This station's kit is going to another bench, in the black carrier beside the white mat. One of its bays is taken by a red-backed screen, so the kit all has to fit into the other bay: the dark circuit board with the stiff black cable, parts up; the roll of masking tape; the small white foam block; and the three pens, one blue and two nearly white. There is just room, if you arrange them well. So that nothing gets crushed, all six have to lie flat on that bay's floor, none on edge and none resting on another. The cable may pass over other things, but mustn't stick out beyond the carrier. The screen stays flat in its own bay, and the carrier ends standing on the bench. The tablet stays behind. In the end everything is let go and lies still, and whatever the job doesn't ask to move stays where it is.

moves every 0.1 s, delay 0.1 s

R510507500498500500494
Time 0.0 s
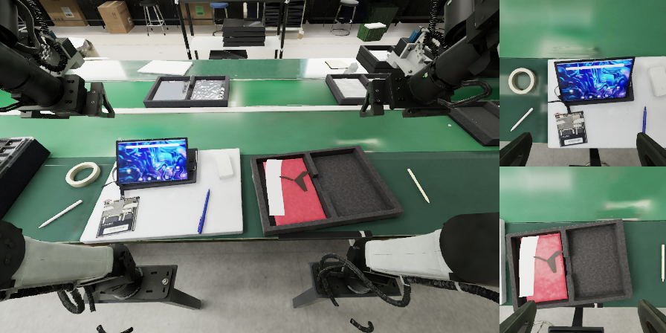C552 R575574344496590544600504501094 L413571340495587548600503505094

R521514501496500500494
R538528502493500500485
R548537505490498500488
R555545506489496500480
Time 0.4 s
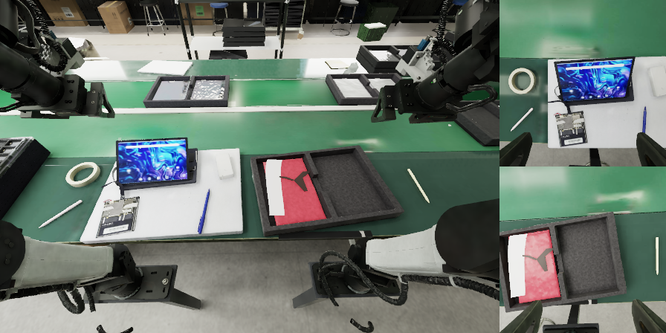C552 R587581342499593536600503495078 L413571340495587548600503505094

R558546508490494500486
R560548508490494500480
R561548508490493500486
R561550508490494500480
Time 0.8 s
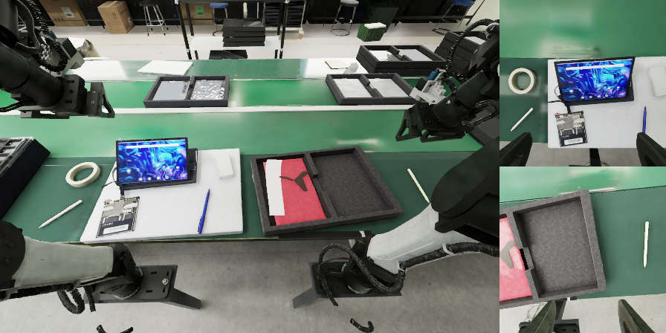C552 R605595343498597524600503493055 L413571340495587548600503505094

R563549507490494499487
R565546507490495497487
R567542507490496496493
R563540505490496496495
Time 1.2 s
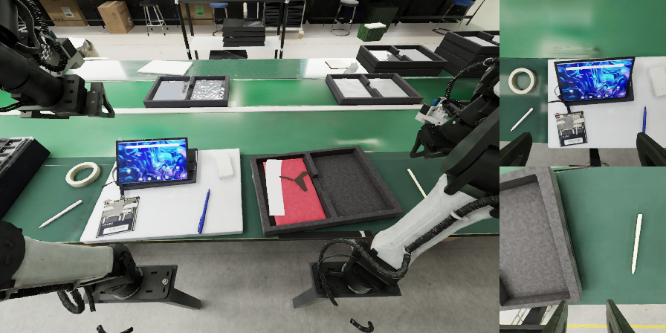C552 R624613345494599511600506495034 L413571340495587548600503505094

R558538502490497496500
R548536499491497497500
R541533498491497497500
R529531497493498498500
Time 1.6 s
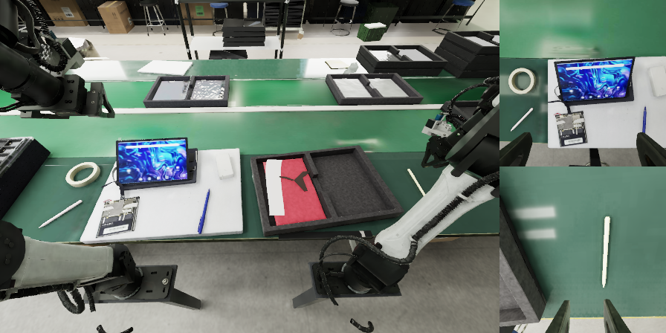C552 R643628347497600501600503495031 L413571340495587548600503505094

R521530497495498499500
R512525496496498499500
R508522496497499500500
R504517495497499501500
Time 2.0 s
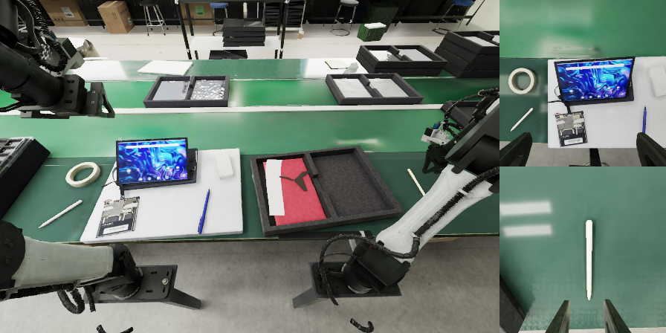C552 R648635348500600499600500496031 L413571340495587548600503505094

R501515494497499502500
R500512493496499502500
R499511492496499502500
R498510491496499503500
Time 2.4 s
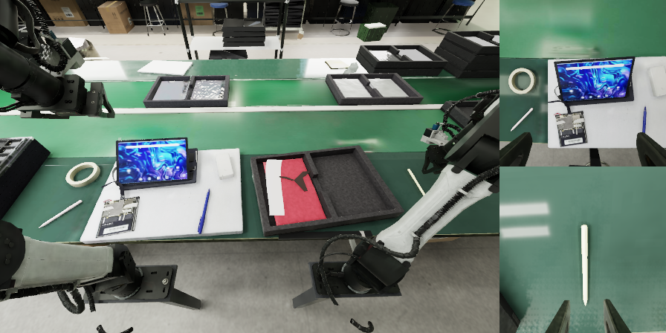C552 R649636348501600500600499496031 L413571340495587548600503505094

R498510491496499503500
R498509492496500503500
R498507494497500502500
R497503496
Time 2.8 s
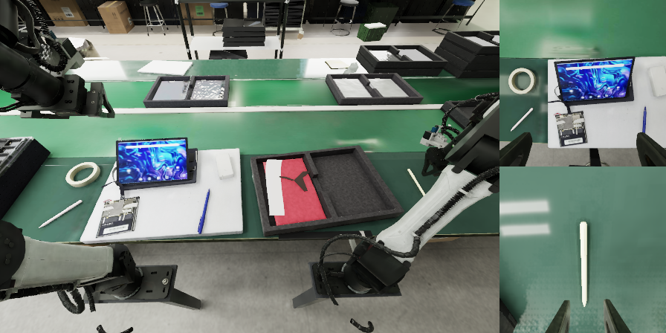C552 R649638347500600498600500497031 L413571340495587548600503505094

R497500497
R497499498
R498499498
R498498498
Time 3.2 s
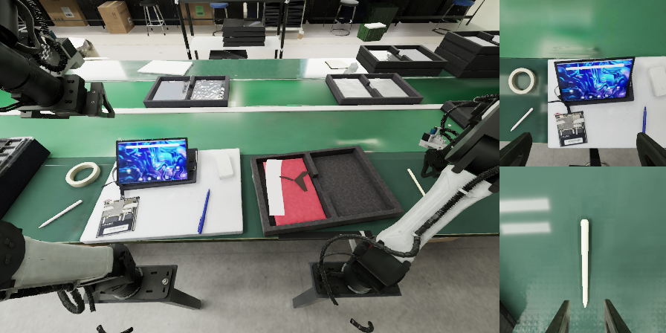C552 R649639347499600497600501497031 L413571340495587548600503505094

R498498499
R498498499
R498498499
R499498499
R499498500
R499498500
R500498500
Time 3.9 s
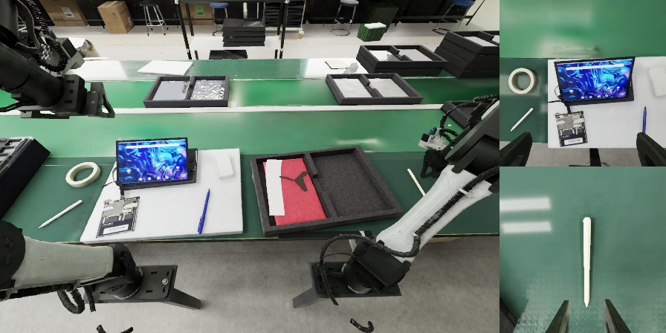C552 R648639346499600496600501497031 L413571340495587548600503505094

R500498500
R500498501
R501505501
R502512500
R502520501
R505525504
R509525507503500497500
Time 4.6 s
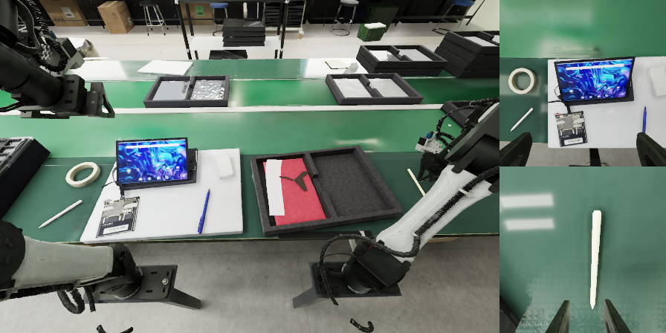C552 R646643344496600494600504497031 L413571340495587548600503505094

R511526508503500497500
R511525508503500497500
R510524507503500497500
R509518507502500498500
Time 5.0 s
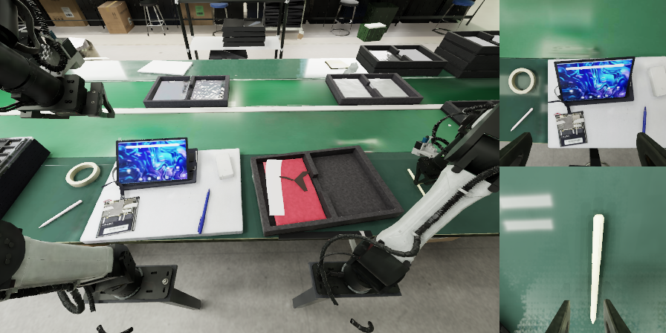C552 R646648344496600494600503497031 L413571340495587548600503505094

R509513507502500498500
R509510507502500497500
R509508508503500497500
R509507507503500497500
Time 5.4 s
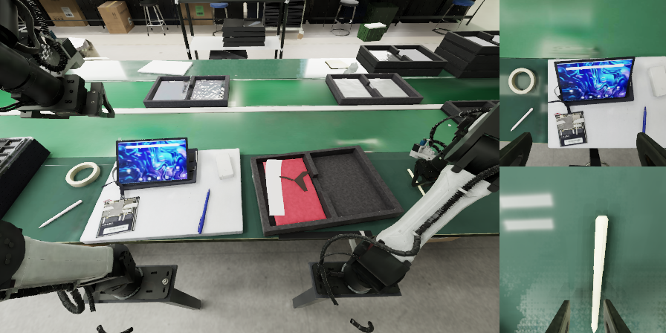C552 R646649344496600494600504497031 L413571340495587548600503505094

R508507507502500498500
R506507505
R505506503
R504501503
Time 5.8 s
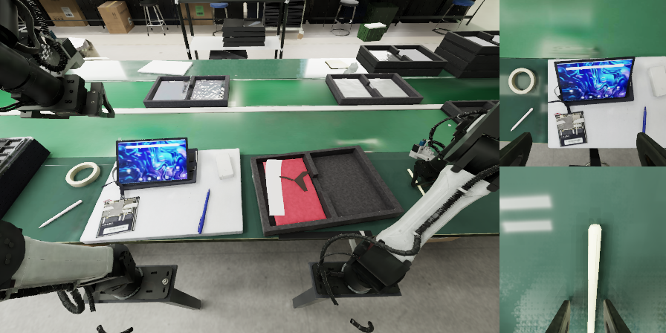C552 R647651345497600495600503497031 L413571340495587548600503505094

R504499503
R503499503
R503499502
R502499502
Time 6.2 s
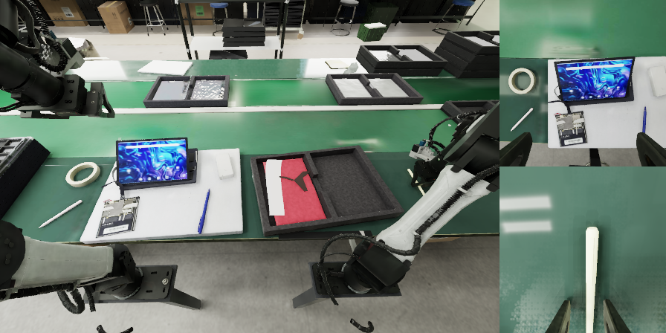C552 R648652346498600496600502497031 L413571340495587548600503505094

hold
hold
hold
hold
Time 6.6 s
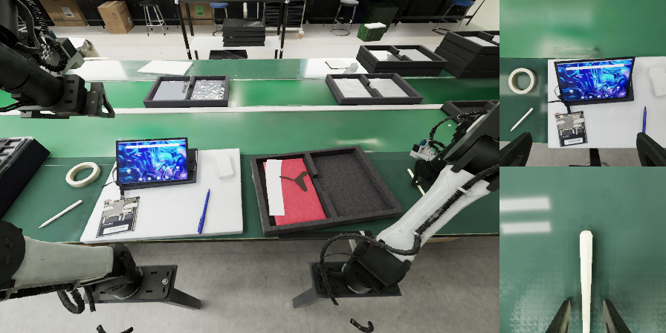C552 R649651346499600496600501497031 L413571340495587548600503505094

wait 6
R499499499500500500469
R499499499500500500469
R499499499500500500489
R499499499500500500494
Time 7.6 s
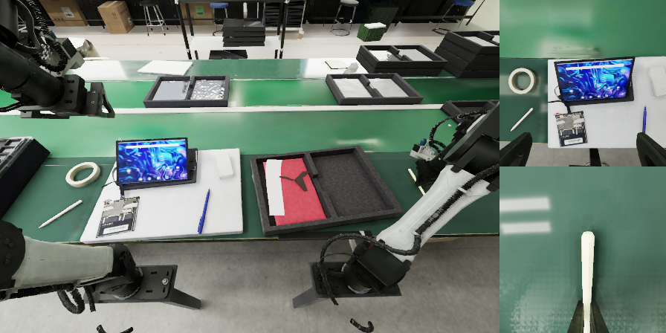C552 R649651346499600496600501497006 L413571340495587548600503505094

R499499499500500500494
R499499499500500500494
R498487499
R497474499
R482457501500500501494
R469441503501499502494
R445438505501500503494
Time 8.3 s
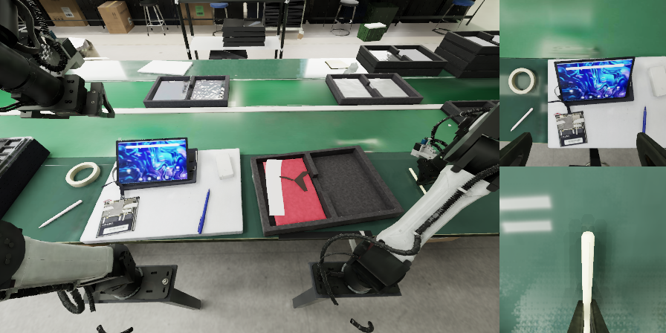C552 R647647345497600494600503497006 L413571340495587548600503505094

R426440510501499504494
R409456511501500507494
R402473508499501510494
R403486505499504511494
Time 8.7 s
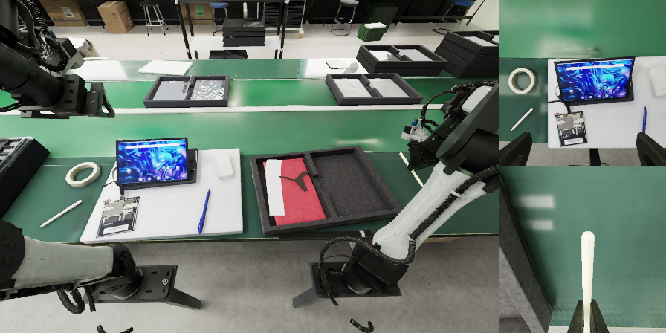C552 R624632350496600496600504504006 L413571340495587548600503505094

R406491506500505511494
R408491507501506510494
R410490509502506509494
R416490509503506509494
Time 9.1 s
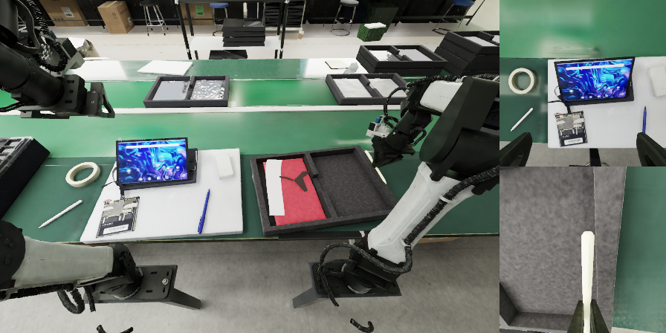C552 R599632351489599492599512505006 L413571340495587548600503505094

R422491510503506508494
R433492510504507507494
R441494510504507507494
R454502508504507506494
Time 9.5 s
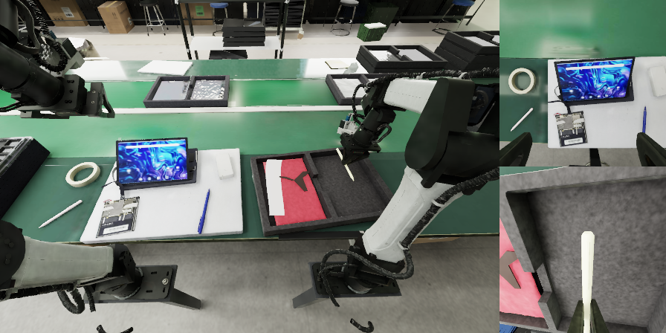C552 R574631354483598491598518506006 L413571340495587548600503505094

R465509507504506505494
R477511506504506504494
R484511507505505504494
R489506507505504503494
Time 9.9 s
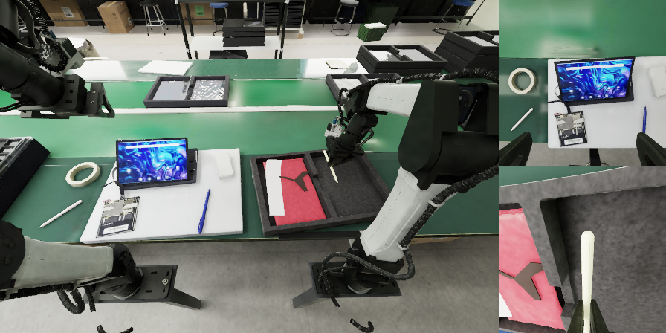C552 R567636354481598492598520502006 L413571340495587548600503505094

R490502506504503503494
R491499505504502503494
R490498504503502503494
R490498503502501503494
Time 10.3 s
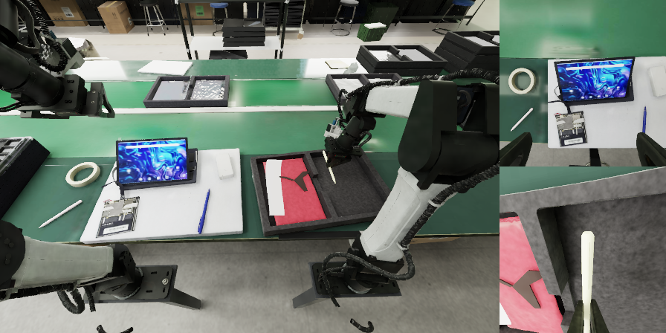C552 R567637355480598494598520502006 L413571340495587548600503505094

R490498502502501503494
R492498501502501502494
R495498501
R498497501
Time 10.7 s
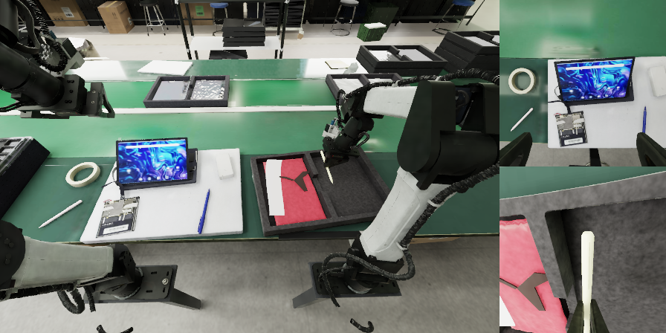C552 R565637355478597494598522501006 L413571340495587548600503505094

R499495502
R500496501
R500497500
hold
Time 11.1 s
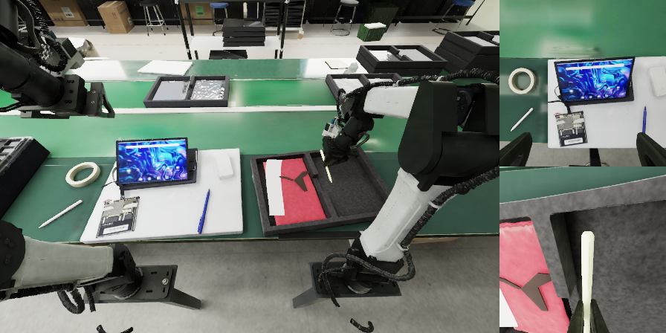C552 R565636356478597496598522501006 L413571340495587548600503505094

hold
hold
R500507499
R499514499
R497520501
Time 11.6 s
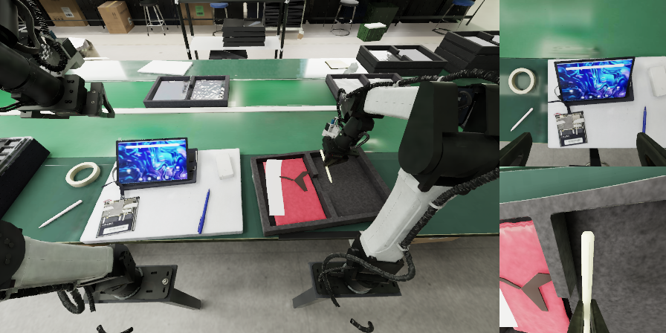C552 R564637355478597496598522501006 L413571340495587548600503505094

R496522505
R495523507
R495524507
R497525504
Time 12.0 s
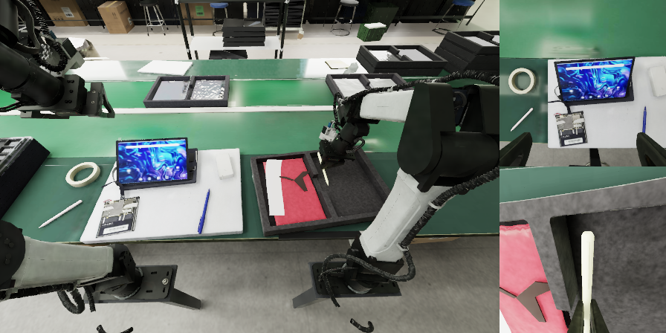C552 R563641356478598498598522502006 L413571340495587548600503505094

R499525502
R501520501497500500494
R501516500497500500494
R501514499497500500494
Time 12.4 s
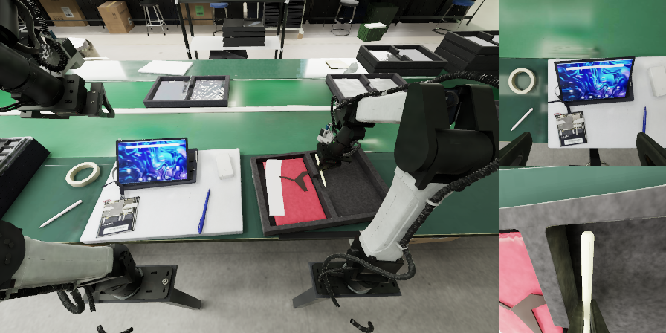C552 R562643357478598498598522502006 L413571340495587548600503505094

R501514498496500500494
R501514498496500500494
R501513498496500500494
R501511498497500500494
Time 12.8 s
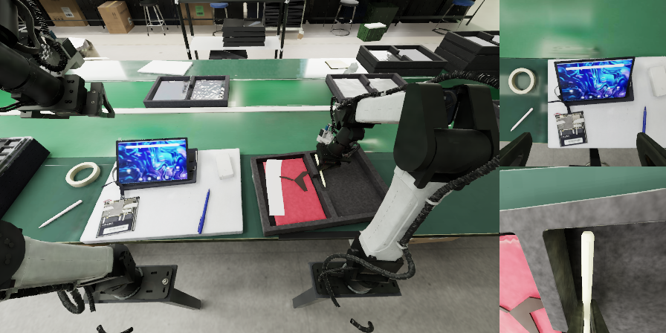C552 R562645357478598497598522502006 L413571340495587548600503505094

R501506499
R501502500
hold
hold
